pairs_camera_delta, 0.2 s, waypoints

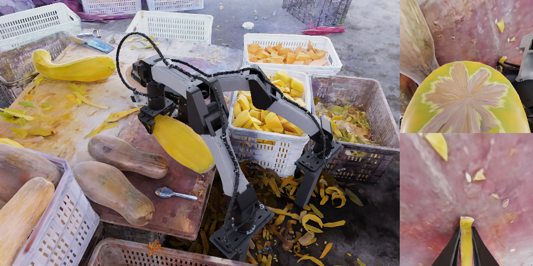R -72 -5 1287, -14 63 77, 62 -55 56, 21. L -146 -30 1120, -3 72 69, 60 -54 59, 83. Camera 1210, 1 -73 -69

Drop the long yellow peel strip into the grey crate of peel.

R: position x=+0 y=-16 z=-14 rotation rx=+0.0 ry=-0.2 rz=+0.5 grip=-2 | L: position x=+2 y=+0 z=-2 rotation rx=-0.2 ry=+0.0 rz=-0.1 grip=-41
